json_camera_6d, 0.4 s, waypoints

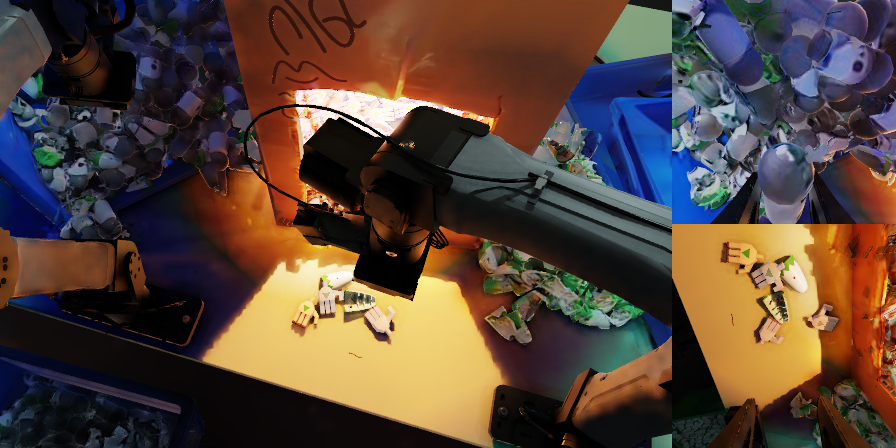R 66 56 596, 3 42 91, 34 -86 38, 45. L -320 -177 694, -18 9 98, 98 5 17, 34. Camera 717, 0 -43 -90
{"right": {"position": [0.066, 0.056, 0.596], "rotation": [-0.941, -0.298, 0.163, 0.338, -0.859, 0.383], "gripper": 0.045}, "left": {"position": [-0.320, -0.177, 0.694], "rotation": [0.036, -0.994, 0.101, 0.983, 0.054, 0.174], "gripper": 0.034}}

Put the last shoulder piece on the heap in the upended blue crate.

{"right": {"position": [0.039, 0.066, 0.628], "rotation": [-0.980, -0.166, 0.106, 0.195, -0.883, 0.427], "gripper": 0.046}, "left": {"position": [-0.331, -0.195, 0.717], "rotation": [-0.136, -0.988, 0.071, 0.971, -0.118, 0.207], "gripper": 0.029}}
